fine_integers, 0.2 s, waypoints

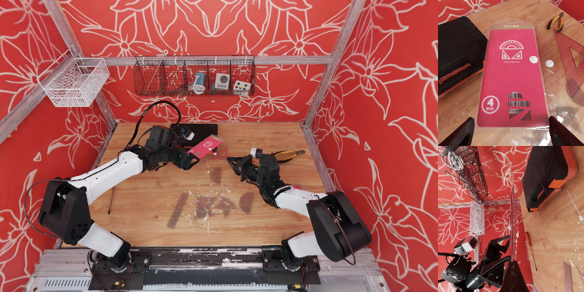R 322 -95 188, 66 74 -14, -12 -8 -99, 1. L 347 69 182, 50 -56 -66, -66 -74 13, 80. Camera -197 -51 848, 67 0 -74, -1 -100 0
32222,-9497,18819,-16100,6535,-5145,81,34666,6880,18206,24050,-8400,10014,7975

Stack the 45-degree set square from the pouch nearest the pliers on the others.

32236,-9523,18836,-16105,6532,-5143,0,34575,6952,17929,24116,-8388,9899,3884
